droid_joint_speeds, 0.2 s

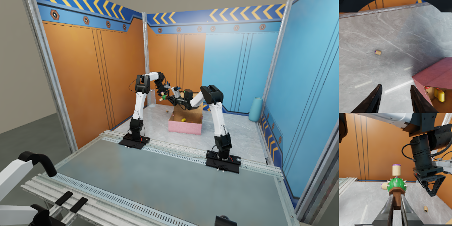R joints 47 116 72 48 -33 -7, 319 173 241, 17 98 5, 97 -18 17, 14. L joints 0 117 116 -68 18 12, 471 256 192, 35 -31 -89, -30 -93 21, 52. Camera -828 -270 634, 86 33 -39, 36 -93 0

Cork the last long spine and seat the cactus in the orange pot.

[0.00, 0.00, 0.00, -0.01, 0.00, 0.00, 1.00, 0.02, 0.34, 0.16, 0.10, -0.05, 0.38, 0.44]
